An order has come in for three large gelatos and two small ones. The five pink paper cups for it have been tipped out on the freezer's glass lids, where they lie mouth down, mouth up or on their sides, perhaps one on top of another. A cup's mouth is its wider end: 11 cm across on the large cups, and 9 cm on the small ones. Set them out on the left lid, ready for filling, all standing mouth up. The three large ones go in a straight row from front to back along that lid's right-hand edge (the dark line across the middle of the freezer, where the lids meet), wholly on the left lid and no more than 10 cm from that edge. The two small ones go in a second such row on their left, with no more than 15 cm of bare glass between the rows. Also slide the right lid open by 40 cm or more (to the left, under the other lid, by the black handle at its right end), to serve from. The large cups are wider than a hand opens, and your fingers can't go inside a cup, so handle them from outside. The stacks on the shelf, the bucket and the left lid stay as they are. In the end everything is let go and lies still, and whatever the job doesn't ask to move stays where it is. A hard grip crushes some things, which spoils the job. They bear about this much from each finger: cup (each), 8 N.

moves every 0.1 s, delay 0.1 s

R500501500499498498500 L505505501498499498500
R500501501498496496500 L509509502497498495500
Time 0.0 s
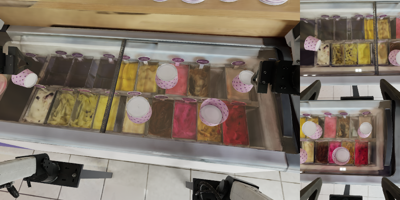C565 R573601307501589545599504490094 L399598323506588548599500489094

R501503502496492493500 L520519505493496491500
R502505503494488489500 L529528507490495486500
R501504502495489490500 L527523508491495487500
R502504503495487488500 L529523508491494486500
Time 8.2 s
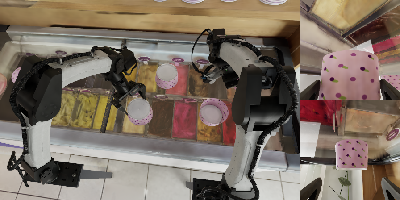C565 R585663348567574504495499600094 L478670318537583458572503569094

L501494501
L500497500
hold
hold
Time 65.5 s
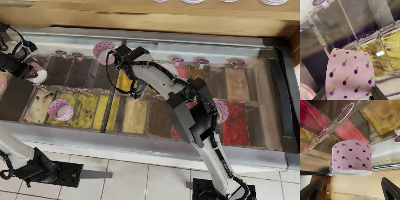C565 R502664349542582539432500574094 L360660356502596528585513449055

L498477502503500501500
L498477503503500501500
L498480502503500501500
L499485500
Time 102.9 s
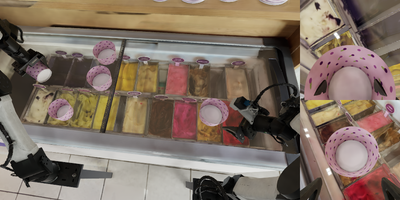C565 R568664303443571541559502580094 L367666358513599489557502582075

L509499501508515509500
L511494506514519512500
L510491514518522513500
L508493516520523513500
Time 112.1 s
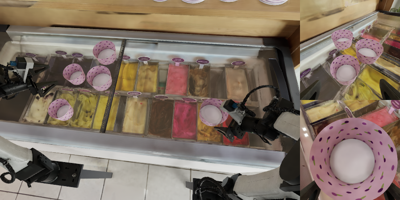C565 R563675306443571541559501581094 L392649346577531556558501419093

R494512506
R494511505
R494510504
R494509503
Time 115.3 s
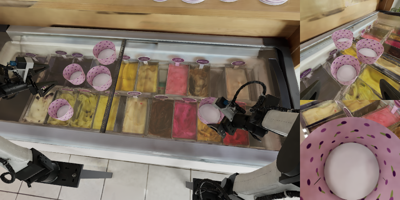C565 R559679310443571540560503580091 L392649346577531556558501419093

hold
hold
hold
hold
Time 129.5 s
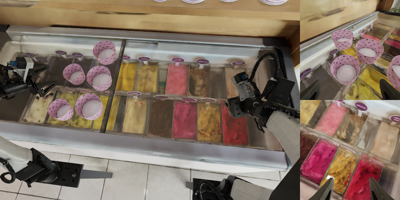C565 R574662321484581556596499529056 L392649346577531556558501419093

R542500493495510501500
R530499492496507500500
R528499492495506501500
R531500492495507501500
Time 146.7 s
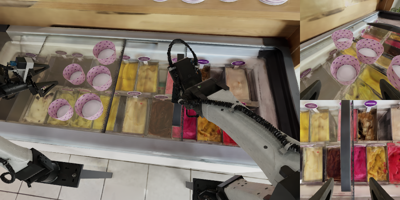C565 R527649323506587549599500487056 L392649346577531556558501419093

hold
hold
hold
hold
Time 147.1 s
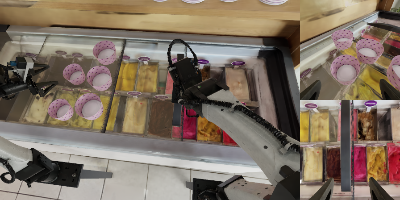C565 R527649323506587549599500487056 L392649346577531556558501419093

hold
hold
hold
hold
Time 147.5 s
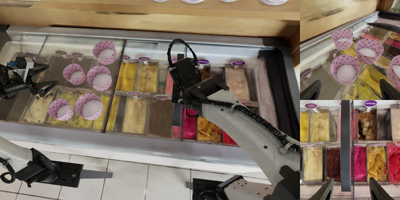C565 R527649323506587549599500487056 L392649346577531556558501419093

hold
hold
hold
hold
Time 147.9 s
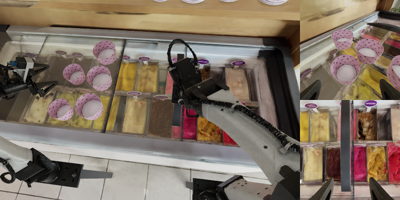C565 R527649323506587549599500487056 L392649346577531556558501419093

done
